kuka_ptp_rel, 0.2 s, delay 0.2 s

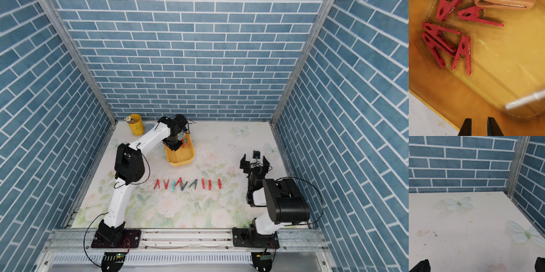R joints 1 89 10 71 13 -4, 359 -341 128, 97 -22 -13, -20 -97 11, 92. L joints -28 136 126 -74 -13 9, 446 109 91, 21 15 -97, -57 -78 -25, 15. Camera -127 -67 879, 64 -1 -77, 0 -100 1

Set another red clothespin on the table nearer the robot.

L: PTP_REL {A1 0.01, A2 0.06, A3 0.15, A4 -0.10, A5 -0.01, A6 -0.03}
L: GRIP(16.5)
